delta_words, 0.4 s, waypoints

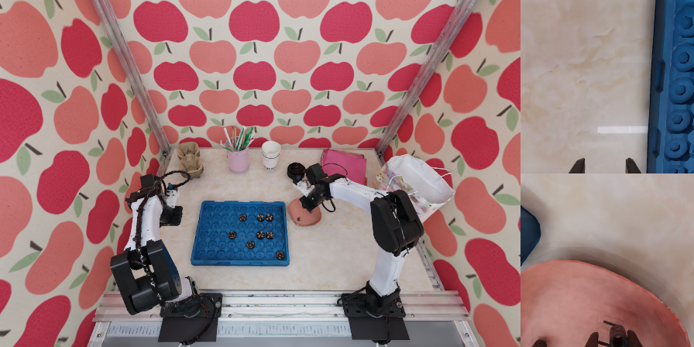R 202 836 504, -18 96 23, 79 0 62, 17. L -316 761 387, 0 97 24, 100 0 -2, 26. Camera 875, 0 78 63, 100 0 0

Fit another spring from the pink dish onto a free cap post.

R left 57 up 34 near 46 tipaway 1 ccw 12 tipleft 1 close 16 L right 0 open 1
